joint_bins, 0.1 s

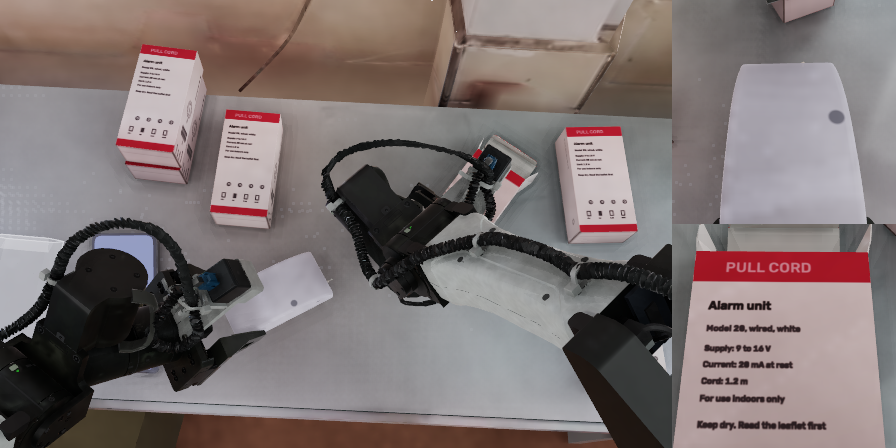R joints 44 113 63 -32 39 76, 328 -140 23, 51 -38 -77, -58 -81 2, 65. L joints -35 63 18 3 21 16, 203 96 83, 37 -69 -62, -88 -48 2, 54. Camera 57 -6 801, 32 1 -95, 3 -100 0

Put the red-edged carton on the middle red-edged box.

128 128 128 128 128 128 169 128 128 128 128 128 128 137
